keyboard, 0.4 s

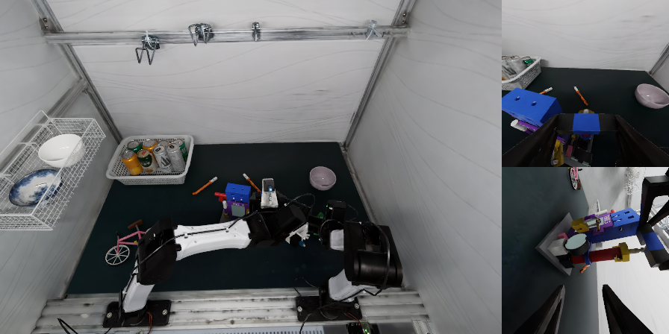R 125 787 428, -88 22 43, -6 -93 35, 51. L 47 677 450, -7 28 96, 100 1 7, 71. Camera 879, 0 76 65, 100 1 0

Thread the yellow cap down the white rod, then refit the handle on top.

L> d2 s2 x11
